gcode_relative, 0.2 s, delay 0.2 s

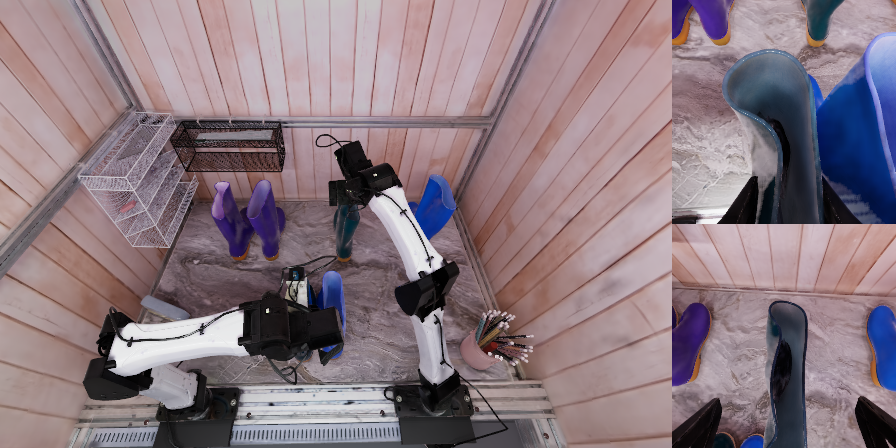R 471 -105 316, 64 5 -77, 7 -100 -1, 93. L 146 28 249, 60 -6 -79, -4 -100 4, 40. Camera -125 -46 900, 64 -1 -77, -1 -100 0

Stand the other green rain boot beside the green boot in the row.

T1 G91 G1 X-13.9 Y-5.4 Z3.1 A0.8 B-0.5 C0.1 S93.5
T2 G91 G1 X18.6 Y5.4 Z17.1 A-0.1 B-2.0 C0.5 S0.0
